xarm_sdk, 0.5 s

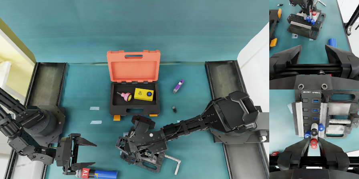R -131 2 105, 2 -1 -100, -32 -95 1, 16. L -149 177 128, 1 -85 -53, -100 0 -2, 60. Camera -202 -7 873, 42 1 -91, 0 -100 -2
right.set_servo_cartesian([-130.8, 2.1, 104.6, 179.6, -1.3, -18.7])
right.set_gripper_position(177)
left.set_servo_cartesian([-148.8, 177.4, 128.4, -178.3, -58.1, -91.2])
left.set_gripper_position(667)

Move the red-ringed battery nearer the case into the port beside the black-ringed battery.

right.set_servo_cartesian([-130.3, -2.8, 85.2, 177.7, -1.3, -18.6])
right.set_gripper_position(0)
left.set_servo_cartesian([-148.9, 177.4, 128.5, -178.5, -58.1, -91.1])
left.set_gripper_position(682)
